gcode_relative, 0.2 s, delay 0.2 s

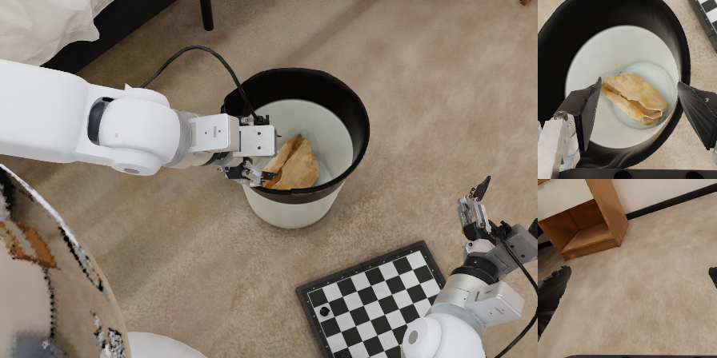R 669 -69 315, 96 23 -16, 16 -92 -37, 101. L 452 245 322, 62 -16 -77, -64 -67 -37, 61. Camera 122 -76 1142, 32 32 -89, 71 -70 0

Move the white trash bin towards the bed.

T2 G91 G1 X-4.3 Y-5.8 Z-3.2 A1.3 B2.5 C-1.1 S60.9
